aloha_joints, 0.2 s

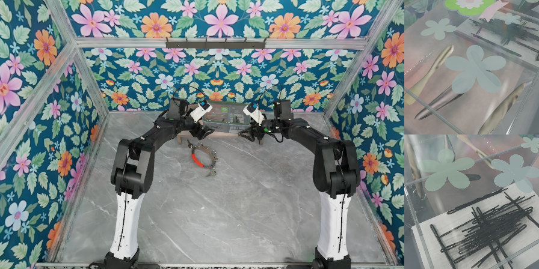R joints 7 128 99 -16 -42 -32, 541 -112 122, 40 74 -54, 86 -51 -5, 80. L joints -16 130 102 -11 35 24, 551 52 133, 45 -72 -53, -85 -53 0, 85. Camera -117 69 886, 63 0 -78, 0 -100 0
[-0.274, 2.265, 1.780, -0.187, 0.611, 0.425, 0.91, 0.129, 2.238, 1.722, -0.275, -0.726, -0.551, 0.86]

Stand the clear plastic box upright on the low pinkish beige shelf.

[-0.252, 2.344, 1.919, -0.267, 0.691, 0.468, 0.91, 0.155, 2.333, 1.908, -0.324, -0.729, -0.550, 0.85]
